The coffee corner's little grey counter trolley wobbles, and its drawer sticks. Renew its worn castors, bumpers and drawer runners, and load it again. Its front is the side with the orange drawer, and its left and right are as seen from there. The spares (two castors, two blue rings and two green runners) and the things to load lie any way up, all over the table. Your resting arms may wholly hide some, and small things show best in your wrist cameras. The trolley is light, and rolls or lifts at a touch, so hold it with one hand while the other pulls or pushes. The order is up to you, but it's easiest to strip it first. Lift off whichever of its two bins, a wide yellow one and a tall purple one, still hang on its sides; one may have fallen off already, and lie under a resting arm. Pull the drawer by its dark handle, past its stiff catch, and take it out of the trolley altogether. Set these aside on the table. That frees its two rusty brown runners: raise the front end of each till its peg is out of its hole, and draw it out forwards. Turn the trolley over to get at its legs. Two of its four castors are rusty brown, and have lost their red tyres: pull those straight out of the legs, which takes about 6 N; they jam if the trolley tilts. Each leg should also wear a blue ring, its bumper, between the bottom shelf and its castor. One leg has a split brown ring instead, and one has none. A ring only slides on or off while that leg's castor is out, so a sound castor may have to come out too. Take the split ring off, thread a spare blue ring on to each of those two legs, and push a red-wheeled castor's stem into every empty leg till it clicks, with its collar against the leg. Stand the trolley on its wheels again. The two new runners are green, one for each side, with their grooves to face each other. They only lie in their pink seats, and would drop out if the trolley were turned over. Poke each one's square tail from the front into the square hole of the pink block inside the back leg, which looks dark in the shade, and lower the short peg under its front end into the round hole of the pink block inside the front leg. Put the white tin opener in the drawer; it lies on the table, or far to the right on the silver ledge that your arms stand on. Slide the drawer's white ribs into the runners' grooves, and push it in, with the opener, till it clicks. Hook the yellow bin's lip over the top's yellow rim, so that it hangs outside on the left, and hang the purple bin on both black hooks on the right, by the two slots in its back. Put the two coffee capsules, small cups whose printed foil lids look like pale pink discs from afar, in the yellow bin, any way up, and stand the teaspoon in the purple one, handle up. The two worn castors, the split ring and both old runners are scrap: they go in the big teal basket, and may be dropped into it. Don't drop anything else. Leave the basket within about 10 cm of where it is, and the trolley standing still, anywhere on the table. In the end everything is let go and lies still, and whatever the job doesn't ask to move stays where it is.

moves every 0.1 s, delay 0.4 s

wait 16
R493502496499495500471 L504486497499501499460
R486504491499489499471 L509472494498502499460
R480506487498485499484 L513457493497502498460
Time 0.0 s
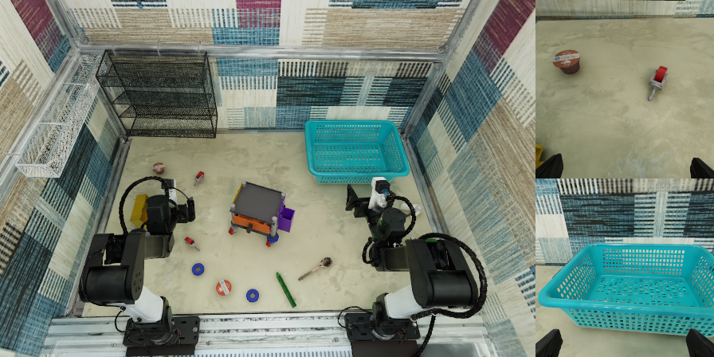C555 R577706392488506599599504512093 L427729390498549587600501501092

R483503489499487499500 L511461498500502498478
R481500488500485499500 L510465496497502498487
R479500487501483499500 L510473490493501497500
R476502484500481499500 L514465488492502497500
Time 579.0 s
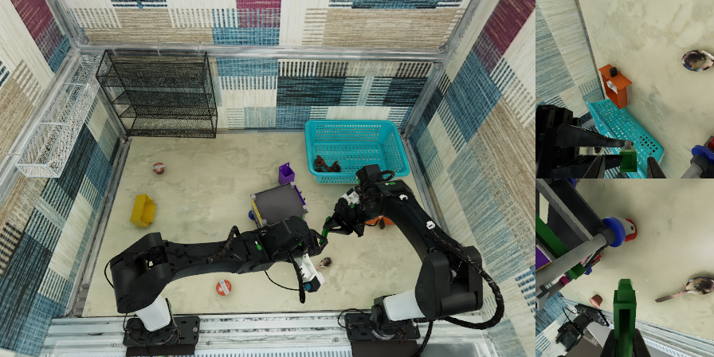C555 R544712357439579501572556458012 L540707343574557537437578505030

L502503500
L502501500
L502499499
L502499500
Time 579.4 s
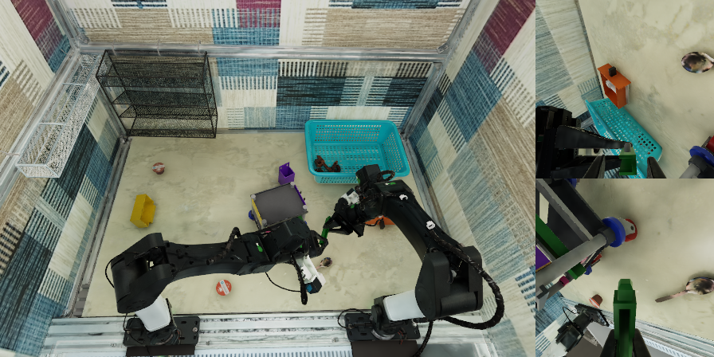C555 R544712357439579501572556458012 L540708343573558537437577503030

hold
hold
hold
hold
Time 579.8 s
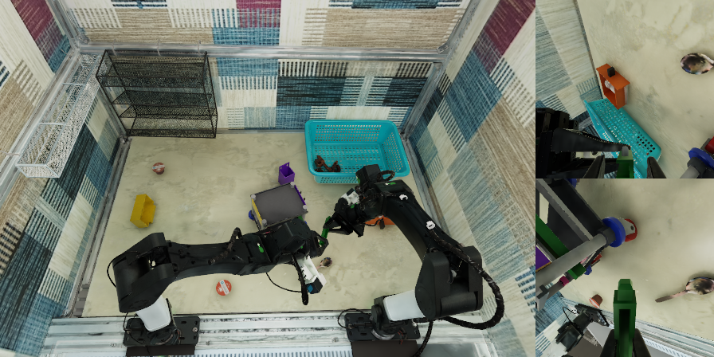C555 R544712357439580501572556458012 L541708343573557538437578504030

hold
L499501501
L498502503
L498502503
L498501503
L499499502
L499499502
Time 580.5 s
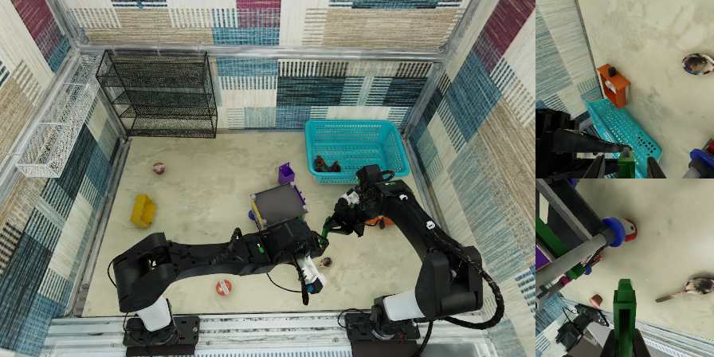C555 R544712357439580501572556458011 L541708343573557538437578504030

L499499502
L499499503
L499499502
L499499502
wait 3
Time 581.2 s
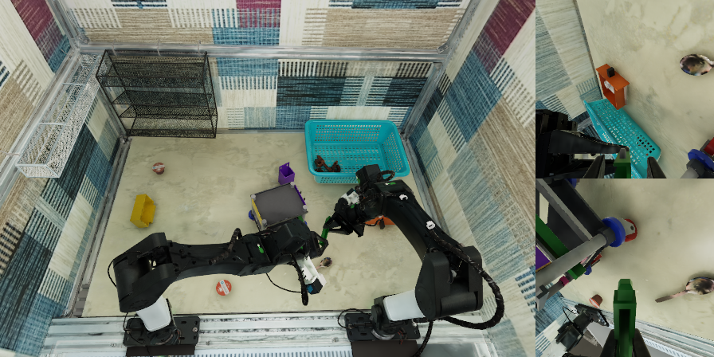C555 R544712357439580501572556458011 L540708343573557538437578503030

L500499500500501500470
L500499500500501500470
L500500499500500500488
L499501499500500501490
L499501499500500501490
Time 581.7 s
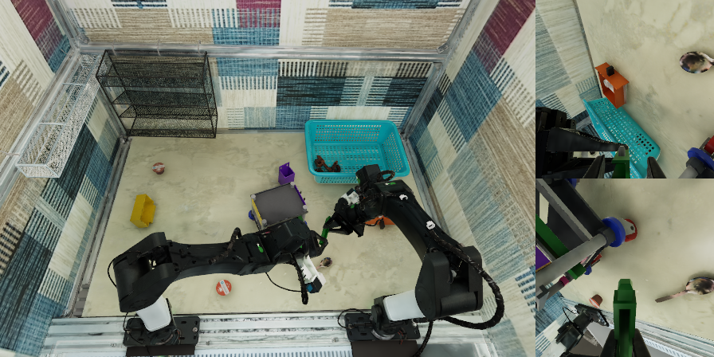C555 R544712357439580501572556458012 L540708343573557538438578504013

L499501499500500501490
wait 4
R500500500500500500516
R500500500500500500516
R500500500500500500514
hold
L501497501
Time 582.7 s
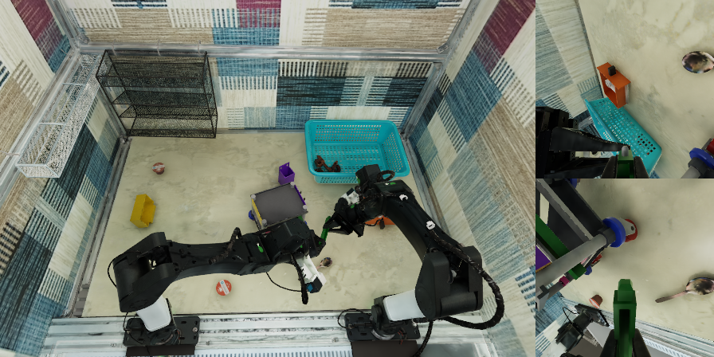C555 R544712357439579501572556458013 L540708343573557538438578504011

L501497501
R507490499 L501497501
R514481499 L501497501
R515477502505497501492 L501497501
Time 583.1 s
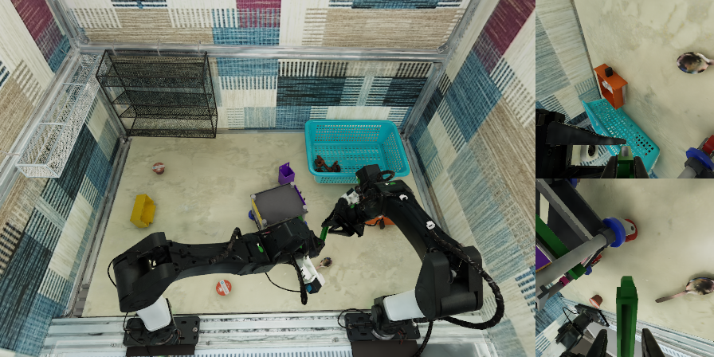C555 R544712357439579501572556458026 L540709343572558538436577504011

R512477504510493503492 L501497501
R503485503516488504494 L501497501
R497489504520486506500 L501497500
R492490507523484508500 L496497494495501505490
R491494508524484508500 L491497488491503511490
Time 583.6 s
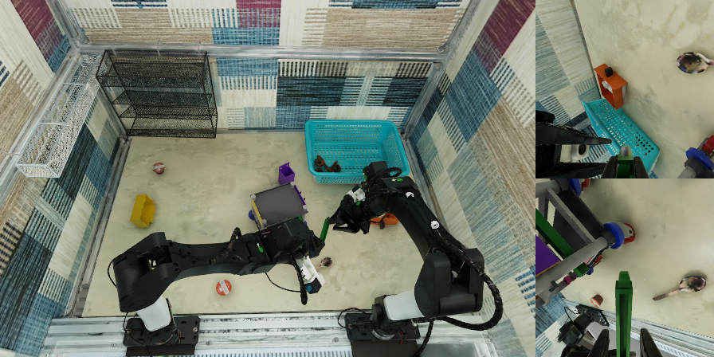C555 R549708358440580504573557461019 L540709343572558538436577504011

R491496511525484508500 L486492483487501516490
R491496512527484508500 L484486478485500518490
R491494513528484508500 L479487477486495521490
R490493514529483508500 L474492476487492524490
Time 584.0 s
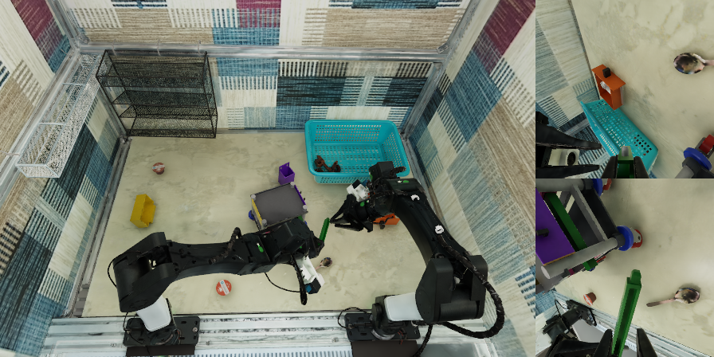C555 R549707359437577509575564481018 L539710342569562536433574502011

R490492515530483508500 L470501480490489526490
R490492515530483508500 L467510486493486529490
R490492514530484507500 L466520491497484530490
R490491514531484507500 L466523493500484531490
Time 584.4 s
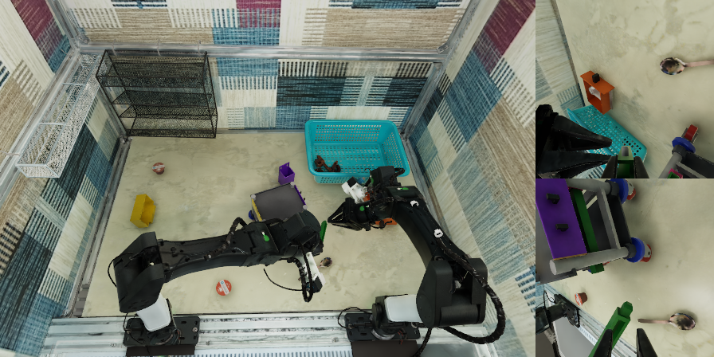C555 R548709361432571515573568506018 L537701338560574531423564494011

R490491513531484506500 L467522496504484530490
R491490513532484506500 L468519500507484528490
R491490514532485506500 L469519503510484527490
R491491514532485506500 L469520505511484527490
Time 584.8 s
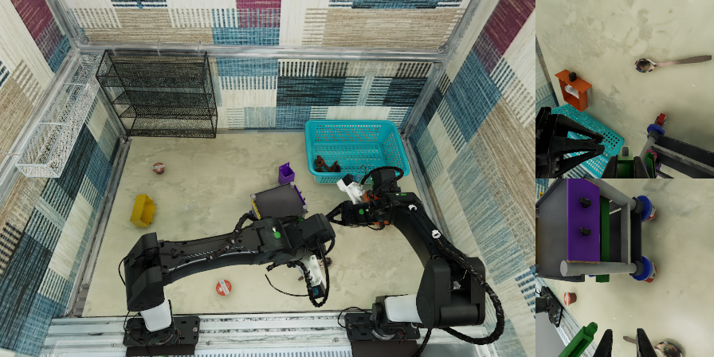C555 R546711365426564521567566533018 L532701334538586533413546482011

R491491513532485505500 L470520506513485526490
R491492513531485505500 L471519507514486526490
R491494513531485504500 L471518507514488525490
R492496513530485504500 L473516508514489524490
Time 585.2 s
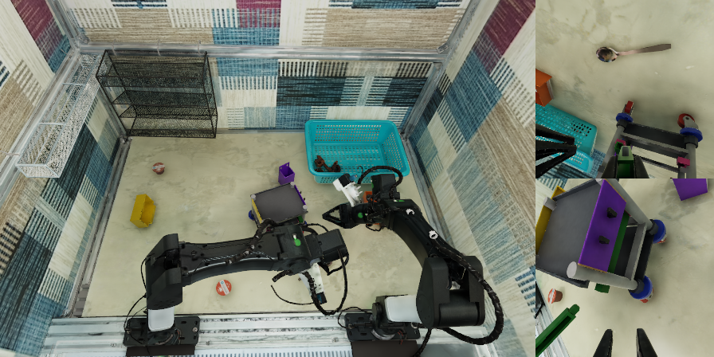C555 R544711367422556527560556557018 L527706334514589543408527473011

R492497512530485504500 L474514508513490522490
R492496512531486504500 L475512507513491521490
R492496511531486504500 L479506505510494516490
R492496510531486503500 L482501503507497513490
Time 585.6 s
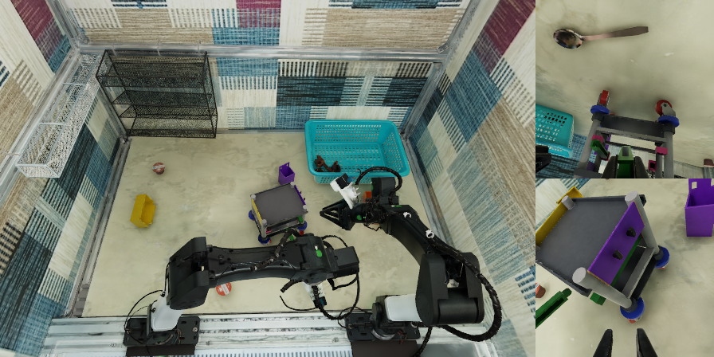C555 R542712371418548530551539577018 L524712335492584553408514465011

R492495510532486503500 L485497502505499510490
R493496510532486503500 L487496502503499509490
R492496508532486503500 L488497501503500509490
R492496508532487502500 L488498501502500509490
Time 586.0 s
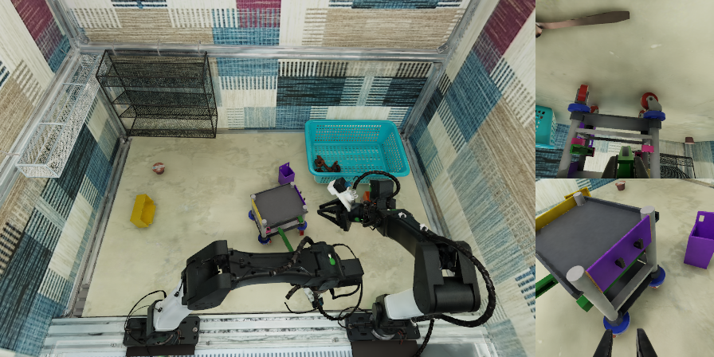C555 R541714374414539531540517590018 L521716337479578559409507459011

R492496507532487502500 L489500500502500509490
R492496506532487502500 L491501499501500508490
R492497506531487502500 L494501499500500505490
R492498505531487502500 L496499500
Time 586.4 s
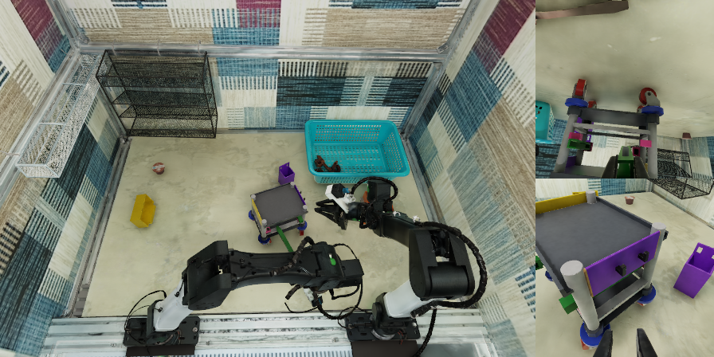C555 R539715377410531531530492595018 L520715337478576560410507458011

R493498505531488501500 L498499500
R493498505532488501500
R493498505532488501500
R493498505532488501500
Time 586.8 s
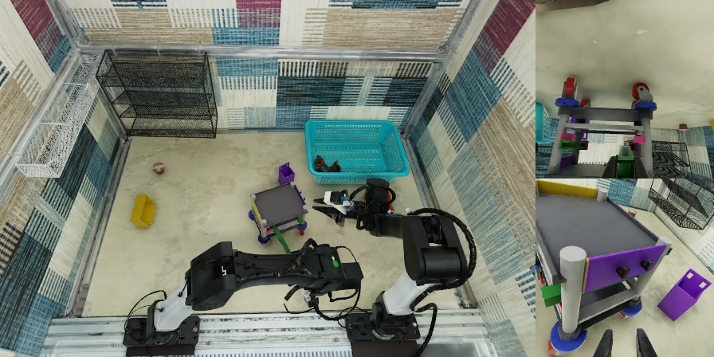C555 R538717380407523530521466592018 L518716337473574561409501458011

R493497506533489501500
R493495508534489501500
R492495508534489501500
R492496508534489500500
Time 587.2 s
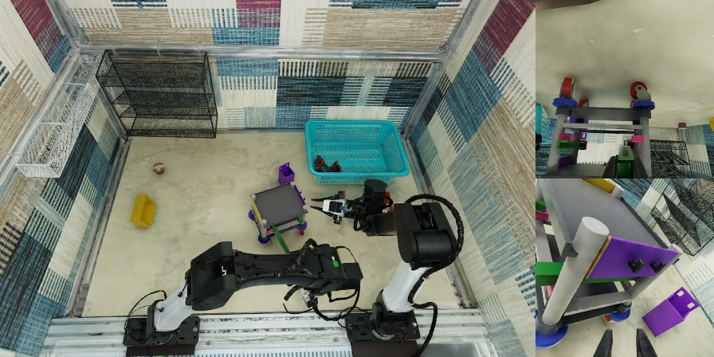C555 R536720382405517526513444582018 L517715337472574561409501458011

R492497507533489500500
R491498505533489500500
R491500504532489500500
R491502504531489500500
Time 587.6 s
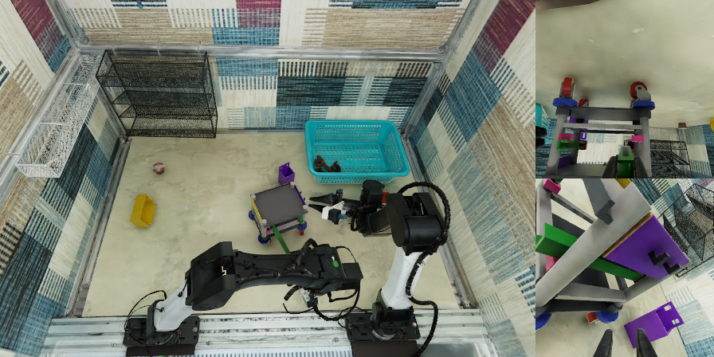C555 R535721386403510523507422563018 L517715337472574561409501458011

R493500502523491500500
R494500501521492500500
R494501500520493500500
R494504501518493500500
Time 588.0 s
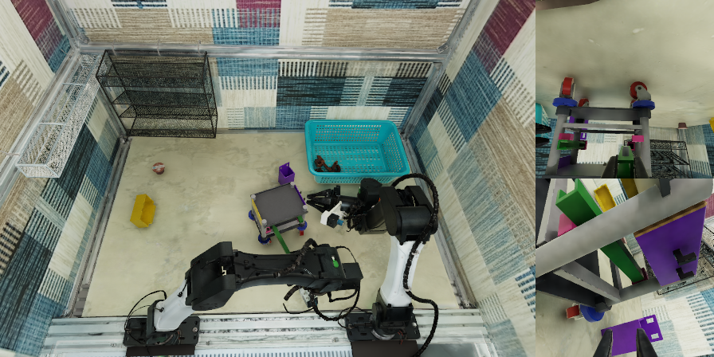C555 R534723388402505518502408538018 L517715337472574561409501458011

R493506501518493500500
R493505502519493500500
R494503501516494500500
R495502499510496500500
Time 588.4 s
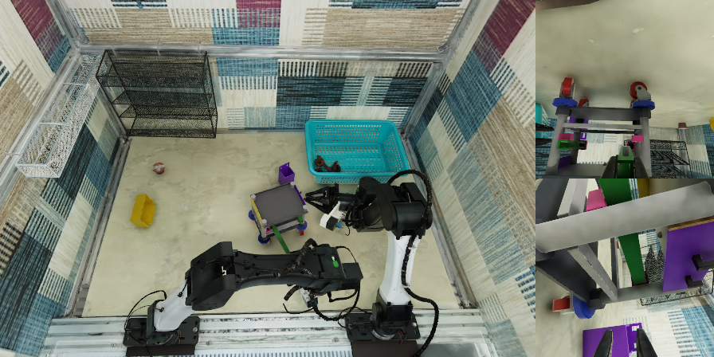C555 R533723390401503513500402519018 L517715337472574561409501458011

R496501497505497501500
R496501497503497501500
R496502497501497501500
R497502498
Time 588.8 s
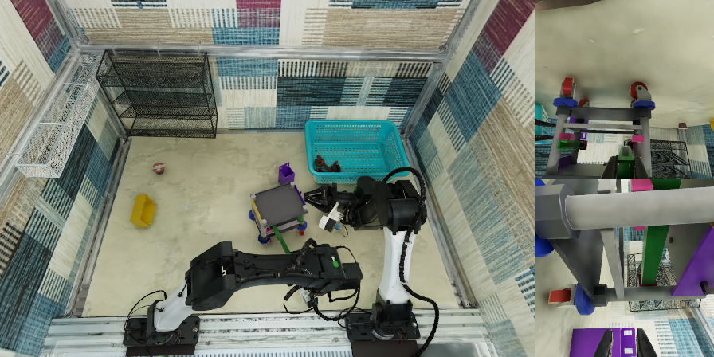C555 R532724391401501510499400505018 L518715337473574561409501458011

R497501499
hold
hold
hold
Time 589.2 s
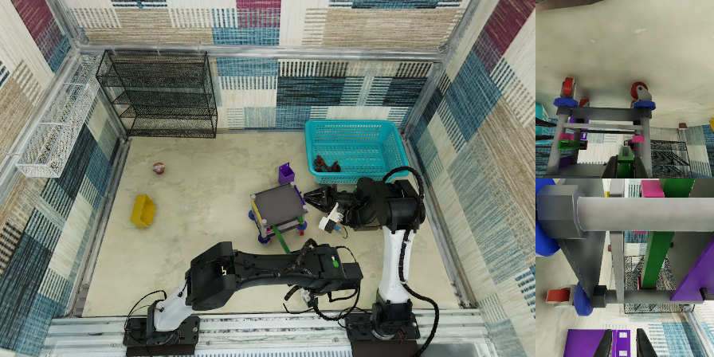C555 R532724391400500509500400501018 L518715337473574561409501458011

hold
hold
R502502498
R503503496
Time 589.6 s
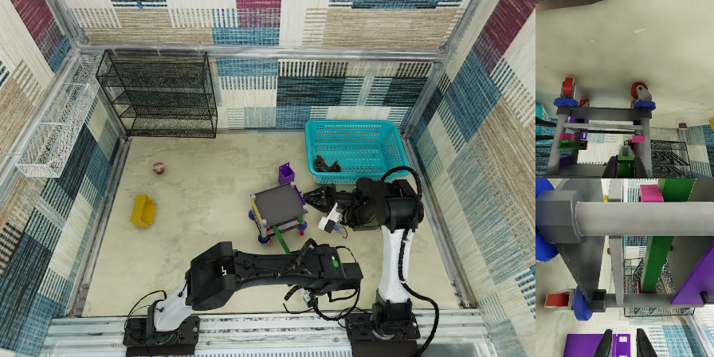C555 R531724390400500507500400502018 L518715337473574561409501458011

R505505494
R506506493
R505506493
R504504495
R504503497
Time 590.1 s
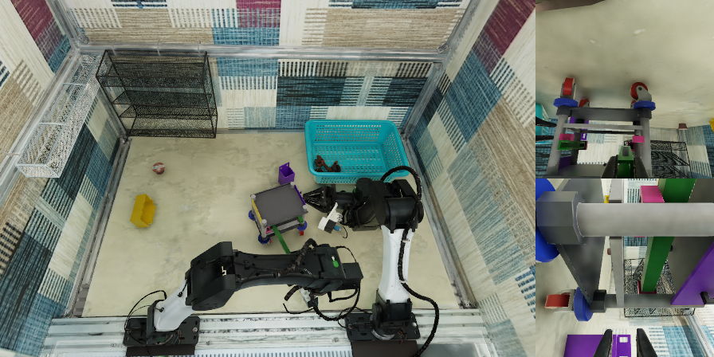C555 R531724390400500507500400501018 L518716337473574561409501458011

R504503498
R504503498
R504503498
R504502498
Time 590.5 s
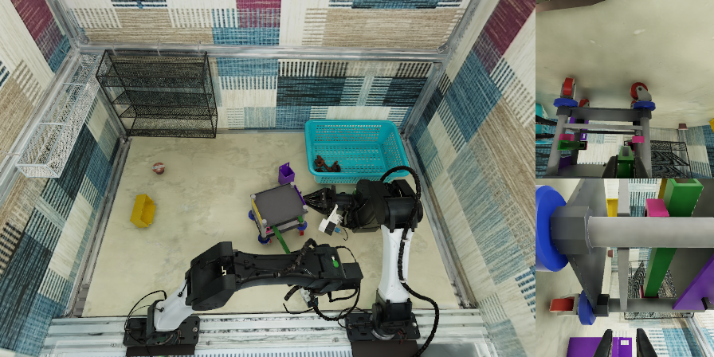C555 R531725389400500506500400501018 L518716337473575561409501458011

R503501499
hold
hold
hold
hold
